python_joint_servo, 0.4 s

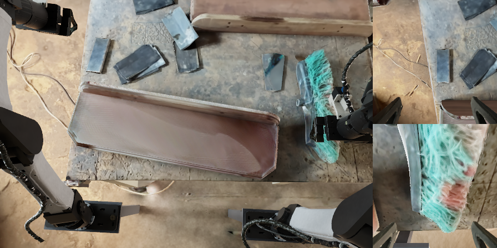R joints -26 92 66 -64 0 -27, 247 -401 86, 0 0 -100, 1 -100 0, 93. L joints 11 118 123 -70 8 15, 481 346 212, 44 -6 -90, -11 -99 1, 89. Camera 52 -12 808, 28 1 -96, 5 -100 0
right.servo_j([-0.451, 1.603, 1.156, -1.125, 0.004, -0.467])
right.gripper.move(0.093)
left.servo_j([0.187, 2.055, 2.144, -1.218, 0.142, 0.264])
left.gripper.move(0.089)

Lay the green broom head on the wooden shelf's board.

right.servo_j([-0.455, 1.605, 1.154, -1.127, 0.002, -0.470])
